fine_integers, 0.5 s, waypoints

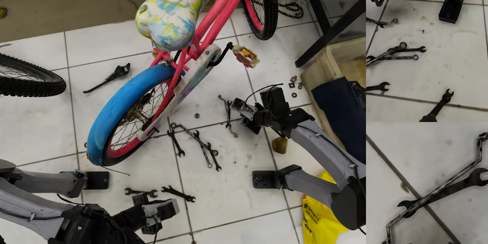R 239 -243 77, 21 40 -89, 87 -48 -1, 29. L -47 38 244, 27 -73 -63, -94 -33 -1, 0. Camera 51 1 874, 21 -1 -98, 0 -100 1
23939,-24319,7746,-24492,-14367,-5668,2919,-4733,3804,24363,20124,-14302,9641,0

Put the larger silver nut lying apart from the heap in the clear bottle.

25328,-12905,6864,-21421,-14788,-8289,2854,-4734,3803,24358,20128,-14309,9636,0
